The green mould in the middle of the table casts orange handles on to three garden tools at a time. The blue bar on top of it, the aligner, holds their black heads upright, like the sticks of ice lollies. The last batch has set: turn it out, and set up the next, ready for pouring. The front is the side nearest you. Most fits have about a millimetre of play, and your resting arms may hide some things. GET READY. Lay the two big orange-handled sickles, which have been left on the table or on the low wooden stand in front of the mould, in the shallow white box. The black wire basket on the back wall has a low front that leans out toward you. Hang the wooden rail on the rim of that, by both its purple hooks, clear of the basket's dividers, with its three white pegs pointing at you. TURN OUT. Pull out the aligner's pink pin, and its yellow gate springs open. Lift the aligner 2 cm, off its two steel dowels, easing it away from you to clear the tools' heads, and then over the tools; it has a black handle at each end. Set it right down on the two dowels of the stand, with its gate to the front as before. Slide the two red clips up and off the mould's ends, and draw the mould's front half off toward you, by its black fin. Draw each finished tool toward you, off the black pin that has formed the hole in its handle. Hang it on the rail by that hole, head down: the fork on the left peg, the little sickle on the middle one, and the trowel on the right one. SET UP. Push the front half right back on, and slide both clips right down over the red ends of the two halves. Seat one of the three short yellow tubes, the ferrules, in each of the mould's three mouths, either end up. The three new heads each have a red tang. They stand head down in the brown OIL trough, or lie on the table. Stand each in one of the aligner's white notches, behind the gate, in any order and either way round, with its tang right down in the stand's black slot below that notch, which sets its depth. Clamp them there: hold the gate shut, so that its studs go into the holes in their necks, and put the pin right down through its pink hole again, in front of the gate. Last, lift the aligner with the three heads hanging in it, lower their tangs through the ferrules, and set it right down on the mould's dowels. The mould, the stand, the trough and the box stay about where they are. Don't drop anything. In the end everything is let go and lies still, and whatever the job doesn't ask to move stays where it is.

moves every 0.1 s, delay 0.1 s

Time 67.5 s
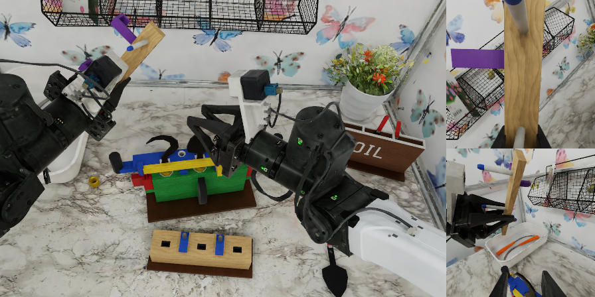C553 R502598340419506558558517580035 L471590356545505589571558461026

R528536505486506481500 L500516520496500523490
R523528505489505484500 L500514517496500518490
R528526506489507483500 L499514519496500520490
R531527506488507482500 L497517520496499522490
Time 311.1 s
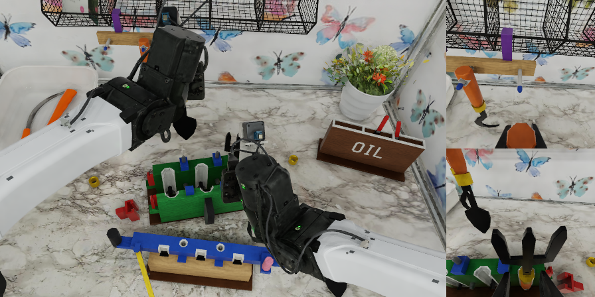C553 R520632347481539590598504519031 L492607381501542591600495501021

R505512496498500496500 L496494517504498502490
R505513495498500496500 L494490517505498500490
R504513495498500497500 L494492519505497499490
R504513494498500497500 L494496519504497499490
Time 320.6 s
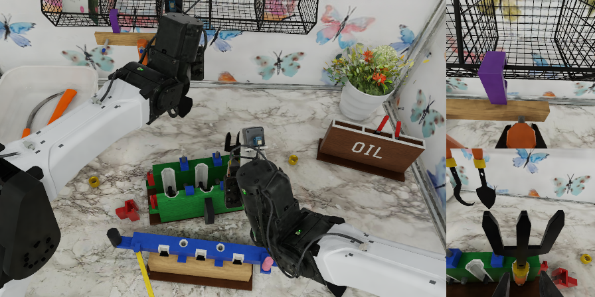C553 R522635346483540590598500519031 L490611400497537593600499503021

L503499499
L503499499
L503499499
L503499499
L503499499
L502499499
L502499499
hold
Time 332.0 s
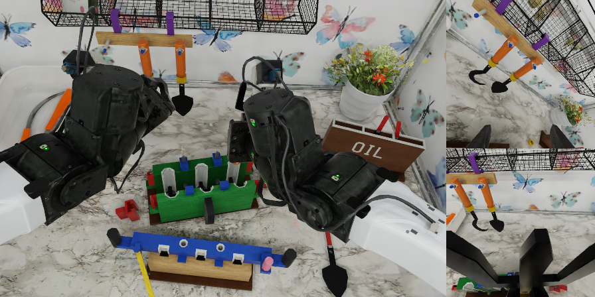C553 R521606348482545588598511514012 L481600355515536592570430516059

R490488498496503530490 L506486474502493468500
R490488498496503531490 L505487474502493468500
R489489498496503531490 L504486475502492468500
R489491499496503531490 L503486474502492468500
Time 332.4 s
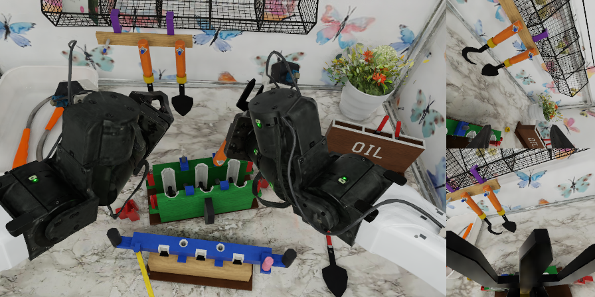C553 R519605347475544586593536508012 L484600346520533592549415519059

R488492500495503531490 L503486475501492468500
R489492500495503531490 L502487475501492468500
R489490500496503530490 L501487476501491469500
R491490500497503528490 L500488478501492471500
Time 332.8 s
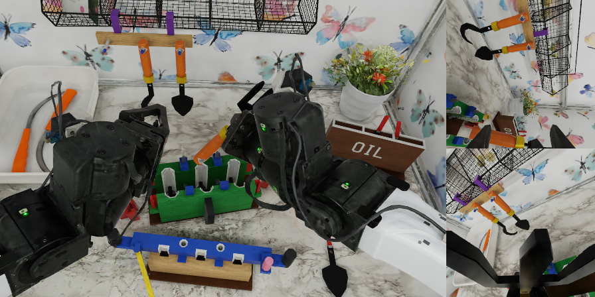C553 R517604345469542585581559500012 L485599337524528593524405522059

R492490501498502524490 L499489483501492476500
R491489501498502525490 L498489491502493482500
R490489501498503527490 L497490496502495488500
R490489500498503529490 L497491499502496492500
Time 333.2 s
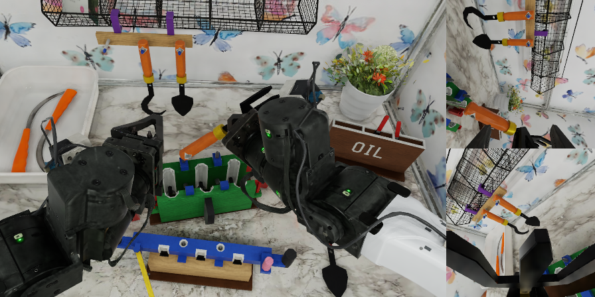C553 R516604345464538585565575493012 L486599332524523594505403523059

R490488500497503530490 L498492499502497494500
R490487500497503531490 L498492499502497495500
R489485500497503531490 L498492498502498496500
R489486499498503531490 L498492498502498496500
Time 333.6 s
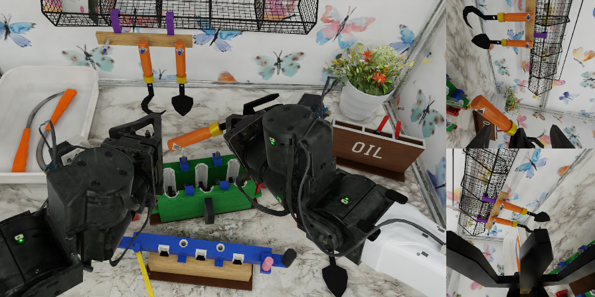C553 R515604344461533586544589485012 L486598333523523595502403523059

R488486498498503531490 L499493498502498496500
R488486497498503531490 L499493498502498497500
R489485498498503532490 L499493498502498497500
R492485500499502524490 L499493498502498497500
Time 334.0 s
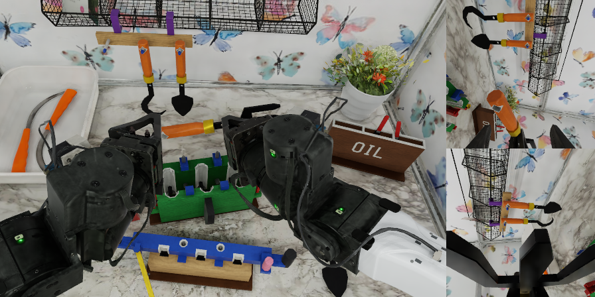C553 R513603343458527586518596479012 L486598333523522595502403523059

R496486501501501516490 L499493498502498497500
R497486502502500509490 L499493498502498497500
R497489501503500506490 L499493498502499497500
R497491502503500504490 L499493498502499497500
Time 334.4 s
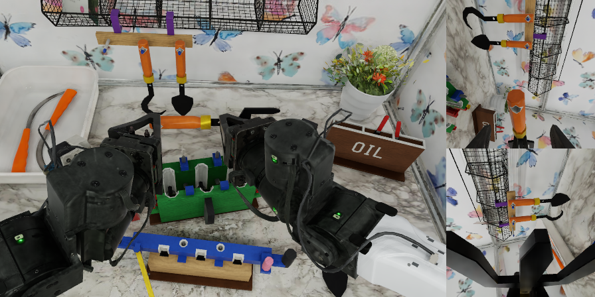C553 R512602343456523587503597476012 L486598333523522595502403523059

R497492502503499503490 L500493498502499497500
R498493502502499502490 L500493498502499497500
R498494501 L500493498502499497500
R498494501 L500493498502499497500
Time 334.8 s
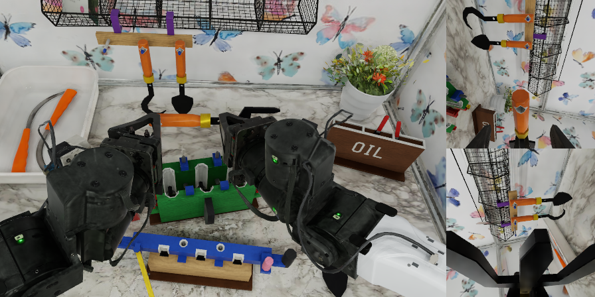C553 R511601343456522587502597476012 L486598333523522595502403523059

R498494501 L500493498501499497500
R498494501 L499494498501499497500
R498494502 L499495499501499497500
R498494502 L499495499
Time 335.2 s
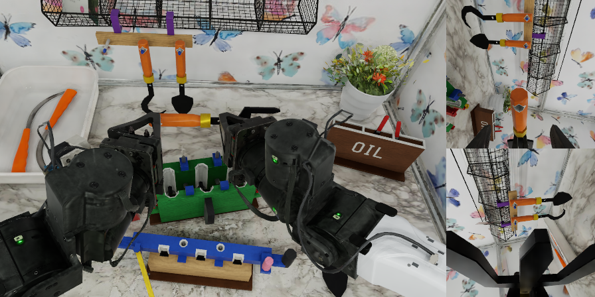C553 R511601343456522587501597476012 L486598332523522595501402522059

R498494501 L499496499
R498494501 L499497499
R498494501 L499497499
R498494501 L499497499
R498494501 L499497499
R498494501 L499497499
R498495501 L500498499
R498496501
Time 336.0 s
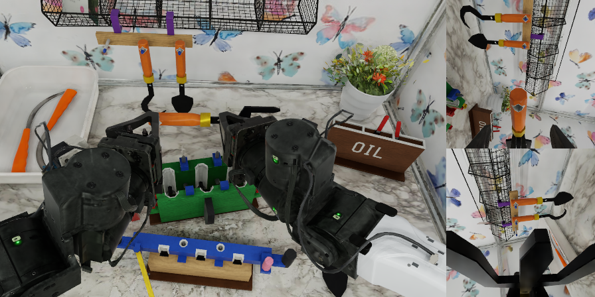C553 R511601343456521587501597477012 L485597332523521595499402522059

R499497501
R499498501
R499498501
R499498501
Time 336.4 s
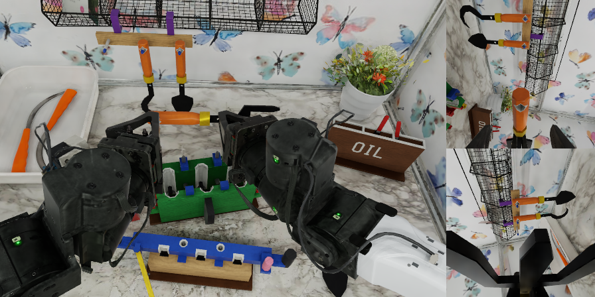C553 R511600343455520587500597478012 L486597332523521595499402521059

R499498501 L501501507
R499498501 L503503515
R499498501 L503503514
L505505517500501501500
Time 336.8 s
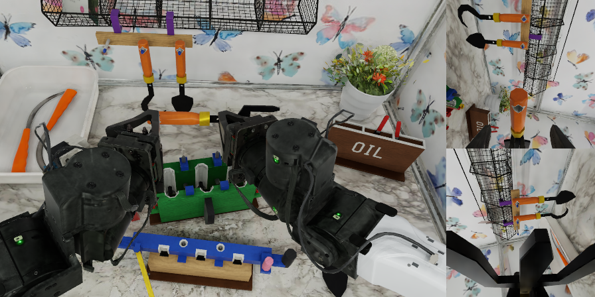C553 R511600343455520587500597478012 L486597333522520595498402521059

L507502516
L507500517502503500500
L507499513501503501500
L507497512502503501500
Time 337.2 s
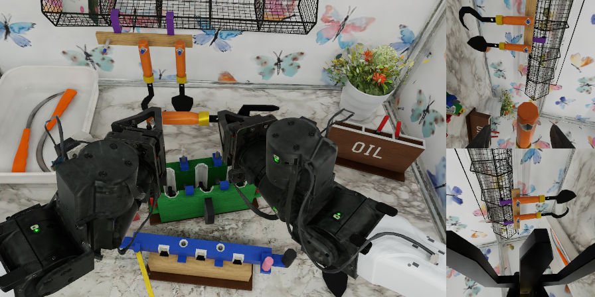C553 R511600343455520587501598478012 L486599337521520596497402521059

L507497511502503501500
L507497513502503501500
L506497514501503501500
L507497514501503501500
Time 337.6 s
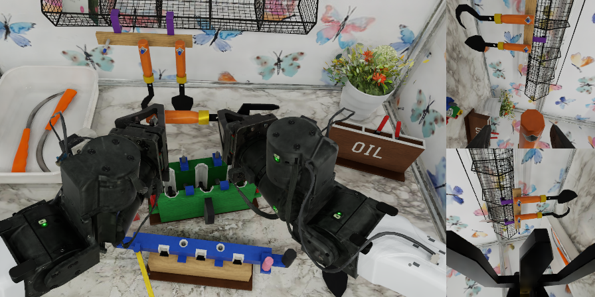C553 R511599343455520587501598478012 L487600339522520596497402521059

L506495511501503501500
L506494508502503501500
L505494506502502501500
L504494505
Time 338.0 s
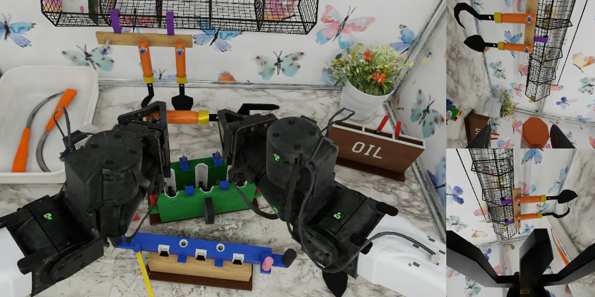C553 R511599343455520587501598478012 L487601341523520595497402521059

L504495505
L504496505
L504497505
L504496505
L504497505
L504497505
L504497505
L504497505
L504497505
L504497505
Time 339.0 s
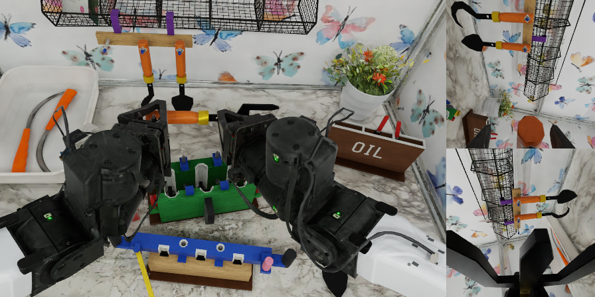C553 R511600343455520587501598478012 L487600341523519596497402520059

L503497504
L502497503
L501497502
L501498501
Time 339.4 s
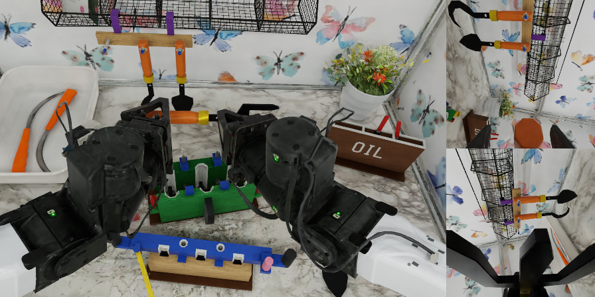C553 R511600343455520587501598478012 L488600342523519595499402520059

hold
hold
hold
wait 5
L500500500500500500460
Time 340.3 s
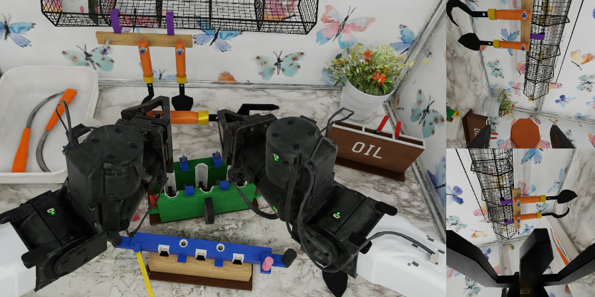C553 R511600343455520587501598478012 L488599343524519595499402519059

L500500500500500500460
L499500500500500500460
L500502500499500501480
L500502500499500501481
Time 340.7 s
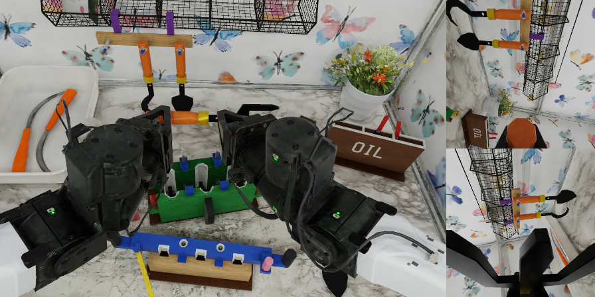C553 R511600343455520587501598478012 L488599343524518595498402519021

L499502500499500501481
hold
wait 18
R500500500501500500520
R500500500501500500520
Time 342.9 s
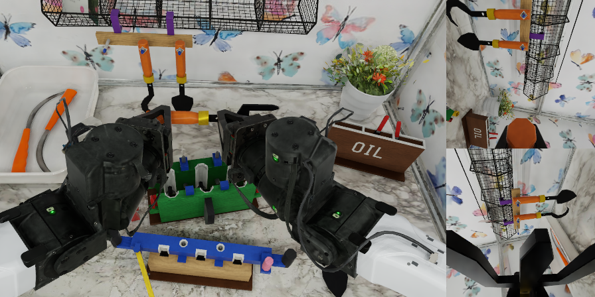C553 R511600343455520587501598478013 L488599343524519595499402519021

R500500500501500500517
R501502500 L501496500
R501502500 L501496500
R501502500 L501496500
R500502499 L501496500
R500502499 L501496500
R504501491 L501496500
R509499484 L501496500
R514497475 L501496500
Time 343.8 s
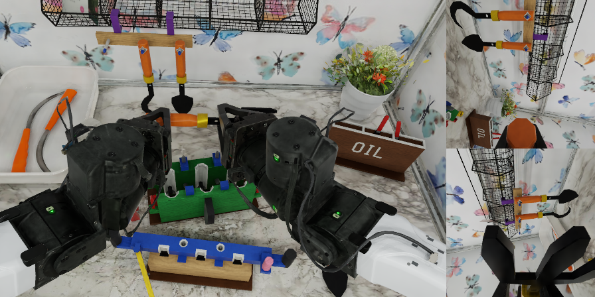C553 R511599343454519587500598479031 L488600343524521595500402521021

R517496469 L501496500
R512505475499500493500 L498496503502500503490
R507520484498499487500 L495495507502501508490
R502541491496497477500 L491493513503501514490
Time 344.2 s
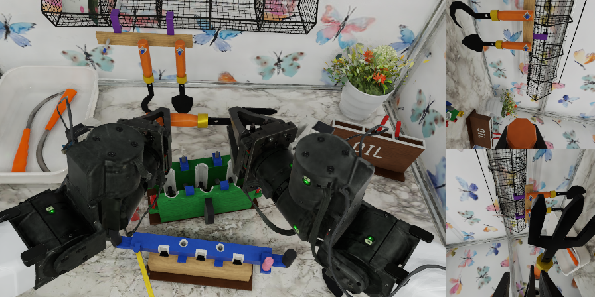C553 R514592335453512587497599485031 L488600343524521595502402521021

R499553492495496471500 L488491518504502519490
R498554490496494468500 L489490520504503522490
R497554489497493467500 L490492520504504525490
R497555489497493466500 L491494519503505526490
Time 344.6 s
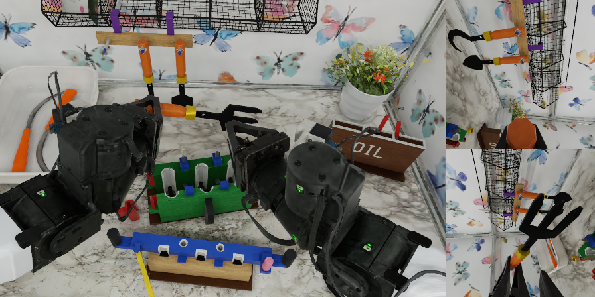C553 R514599333453520586517598487031 L482598348519522596519404519021

R498556489497493466500 L491495519503505527490
R499555489497494466500 L490496519503505527490
R501554489497494466500 L490496519503506527490
R501553489498494466500 L489497519502506526490
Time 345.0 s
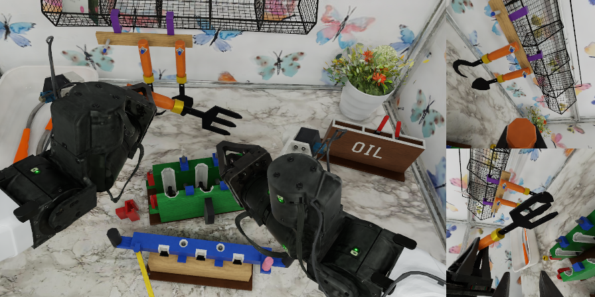C553 R512608331453530583543590491031 L478598354514525596544412517021

R503553489498494466500 L489497520502506526490
R504554489498494465500 L489497519502506526490
R505553489498494465500 L488499519503506527490
R505552488498494465500 L488501519502506527490
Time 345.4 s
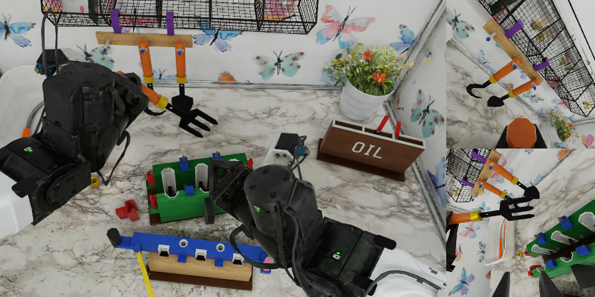C553 R510617328456540581565576498031 L472598360510528595566426515021

R506552487499495465500 L487501520502506527490
R507551487499495465500 L487502520502506526490
R509550488499495465500 L486502520502507526490
R510549489499495465500 L485505519502507526490
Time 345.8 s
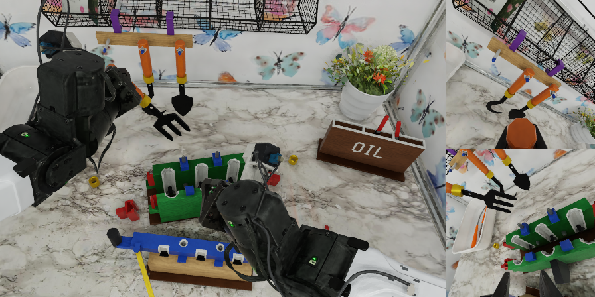C553 R508627326462549579583556505031 L466601366505531595584446513021

R511548488499495466500 L484505520502507526490
R510547488500495466500 L484505520502507526490
R511546488500495466500 L485504521503507525490
R512545488500495465500 L486502524504507524490
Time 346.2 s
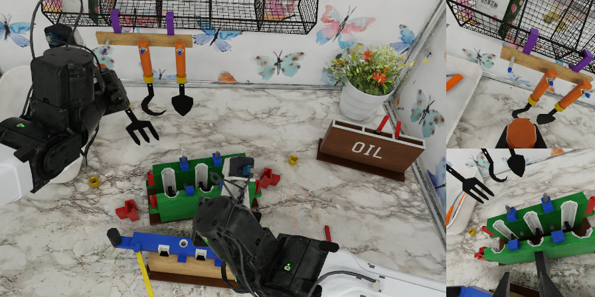C553 R507637323470555578594532513031 L459606371501535594595471510021

R512543488501495465500 L486500526504507524490
R513532491500497473500 L493495520505506516490
R514520495500499482500 L498492521506506511490
R514511497500501489500 L502490522506505506490
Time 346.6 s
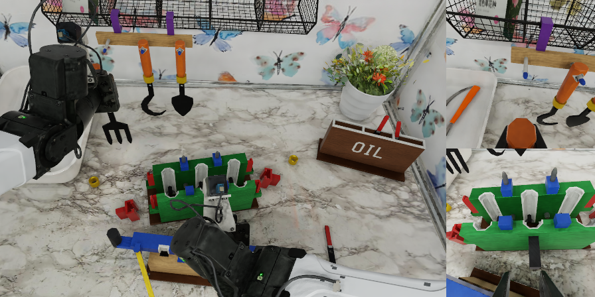C553 R506646321479560577598508520031 L454611377496538593600493507021

R513509498500502491500 L502490525506504504490
R512509497499502492500 L501491520505503502490
R512509497499502493500 L502491517505502500490
R511510497498502493500 L503490515505502499490
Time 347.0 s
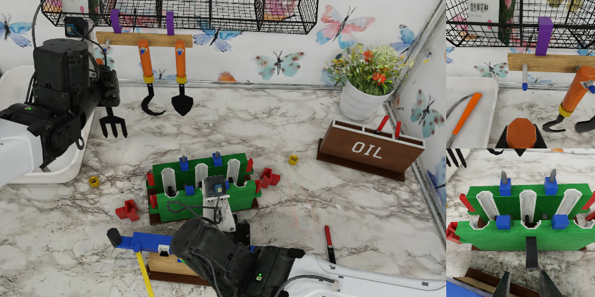C553 R507646321481560578598505521031 L453612382497537593600499504021

R511510497498502493500 L503489516506502498490
R511510497498502493500 L503490516505502498490
R511510497498502493500 L502491515505502498490
R511510497498502493500 L503490515505502498490
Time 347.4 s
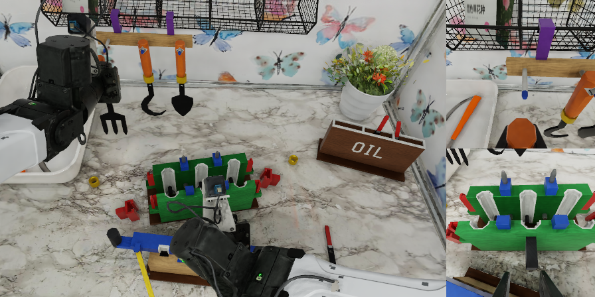C553 R507646321481560578598505521031 L453612385497537593600500504021

R511510497498502493500 L503491513505502498490
R510509497498502494500 L503490510505502498490
R508507497499502496500 L503490508505502498490
R505505498499502497500 L503489507505501497490
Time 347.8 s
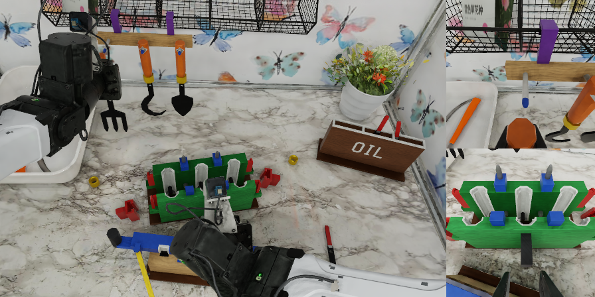C553 R509647321484561577598501520031 L453613387497537593600500504021

R503504498 L503489507505501497490
R502504498 L502489507505501497490
R501502498 L503489507505502497490
L503490507505502497490
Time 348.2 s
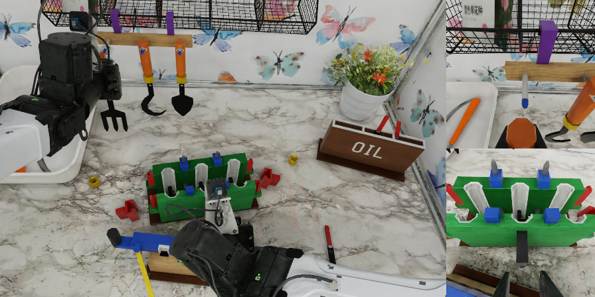C553 R510648320486562577598499519031 L453613387497537593600500503021

L503489507505501497490
L503490507505501497490
L502490506505501498490
L503490506505501497490
L503490506505502497490
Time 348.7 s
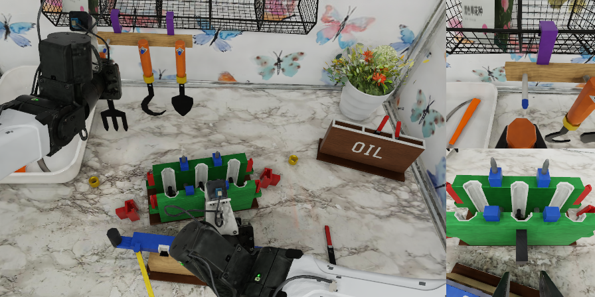C553 R510648320486562577598498519031 L453612387497536593600500503021

L503490506504502497490
L503490506504502497490
L503490506504501498490
L502491506504501498490
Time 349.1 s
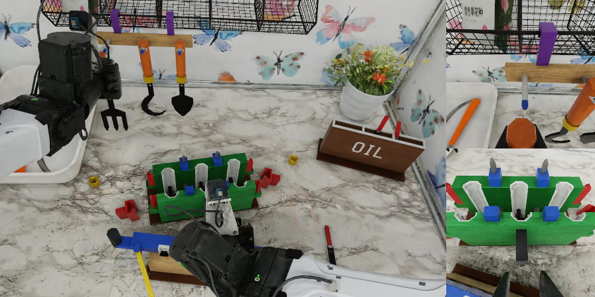C553 R510648320486562577598499518031 L453612387497536593600500503021

L502491506504501498490
L503492506504501498490
L503492506504502498490
L503492506504502498490
L503492506504502498490
L503492506504501498490
L503492506504501498490
L502492505504501498490
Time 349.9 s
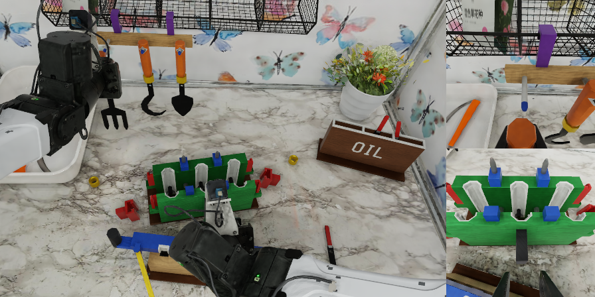C553 R510648320486562577598499518031 L453612387497536593600500503021

L502492504504501498490
L502492504504501498490
L502493504503501498490
L502493504503501498490
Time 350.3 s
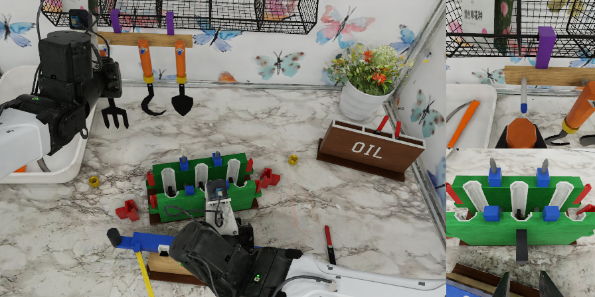C553 R510648320486562577598499518031 L453612388497535594600500503021

L501493503503501498490
L501495505505501498490
L501497507506502499490
L501498507506502499490
L501501505504501499490
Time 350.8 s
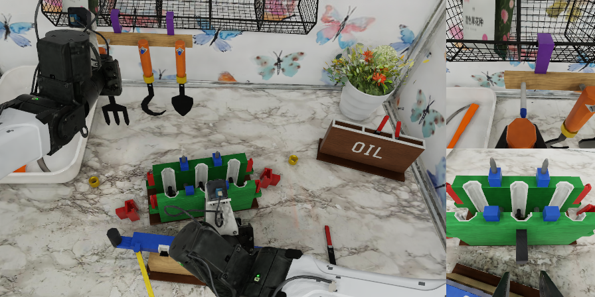C553 R510648320486562577598499518031 L453610389498532595600499503021

L501504503
L502505502
L502506501
L502506501
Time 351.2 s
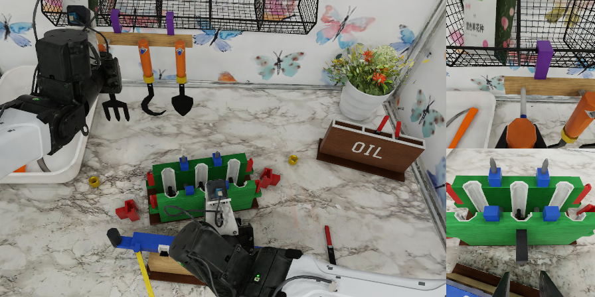C553 R510648320486562577598499518031 L453609389498530595600499502021

L502506501
L502506501
L502506501
L502506501
L502506500
L501504500
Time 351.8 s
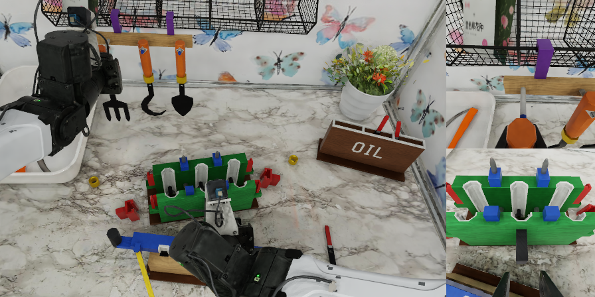C553 R510648320486562577598499518031 L453610390498530595600499502021

hold
hold
hold
hold
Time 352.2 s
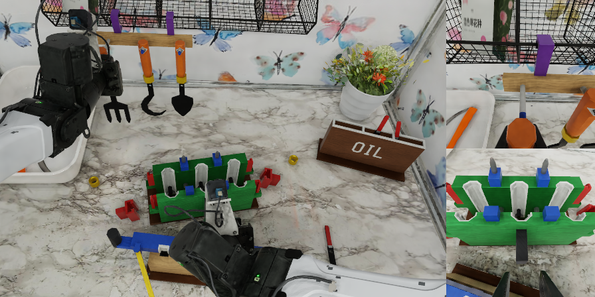C553 R510648320486562577598499518031 L454611390498530595600499502021

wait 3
L500500501
L500500502
L500500502
hold
L500498501
L500497501
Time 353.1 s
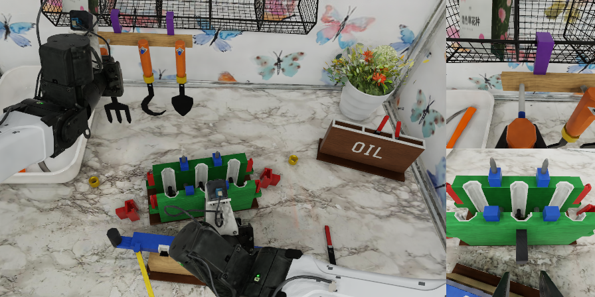C553 R510648320486562577598499518031 L454612390499530595600499502021

L500497501
L500497501
L500497501
L500497501
L500497501
L500497501
L500497501
L500497501
L500497501
L500497501
L500497501
L500496501
L500496501
L500497500
hold
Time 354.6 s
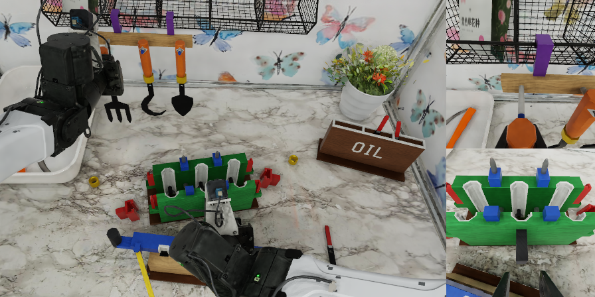C553 R510648320486562577598499518031 L454611390499530595600499502021

hold
hold
L500499501
L500499502
L499499502
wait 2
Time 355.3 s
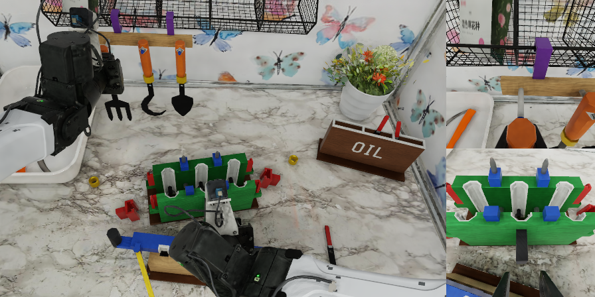C553 R510648320486562577598499518031 L454611391499529596600498502021

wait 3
L500501503
L500501506
L500501506
L500500507
L500500506
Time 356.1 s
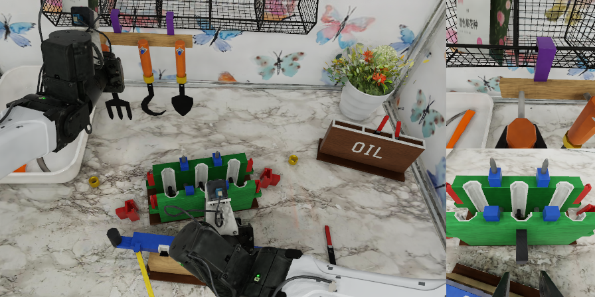C553 R510648320486562577598499518031 L454611392499530595600498502021

L500500507
L500500507501500500490
L500500507
L500500507
